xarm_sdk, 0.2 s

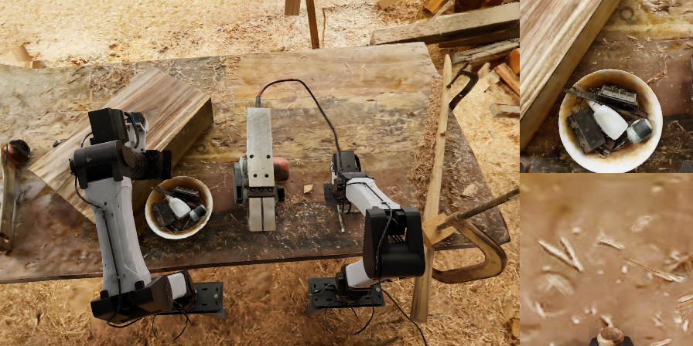R 291 -246 15, 26 -9 -96, 0 -100 9, 14. L 273 272 297, 45 -1 -89, -1 -100 1, 95. Camera -105 10 971, 46 -1 -89, -4 -100 -1
right.set_servo_cartesian([291.4, -245.7, 15.4, 174.7, -15.1, 1.2])
right.set_gripper_position(127)
left.set_servo_cartesian([272.8, 272.5, 297.1, 179.6, -26.8, -0.3])
left.set_gripper_position(850)

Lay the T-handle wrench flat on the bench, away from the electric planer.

right.set_servo_cartesian([292.3, -247.5, 17.4, 174.2, -15.5, 1.1])
right.set_gripper_position(0)
left.set_servo_cartesian([272.9, 272.5, 297.1, 179.6, -26.8, -0.3])
